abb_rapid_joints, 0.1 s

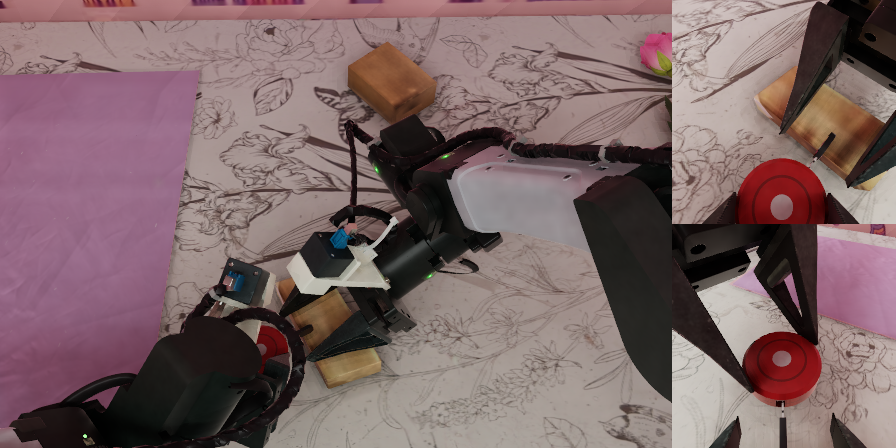R joints 33 135 89 -38 -67 -83, 286 62 47, -45 80 -39, 87 49 0, 52. L joints -48 78 24 9 -19 -18, 257 104 59, 69 -27 -68, -36 -93 0, 50. Camera -3 -1 703, 53 5 -85, 2 -100 -4
T_ROB_R: MoveAbsJ [32.7,134.6,89.2,-37.8,-66.8,-82.8], vmax, fine, tool0;
T_ROB_R: g_MoveTo 51.8;
T_ROB_L: MoveAbsJ [-47.6,78.5,23.6,9.3,-19.4,-18.4], vmax, fine, tool0;
T_ROB_L: g_MoveTo 50.3;

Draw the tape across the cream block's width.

T_ROB_R: MoveAbsJ [32.7,133.1,88.2,-37.1,-66.6,-82.6], vmax, fine, tool0;
T_ROB_R: g_MoveTo 52.1;
T_ROB_L: g_MoveTo 9.2;
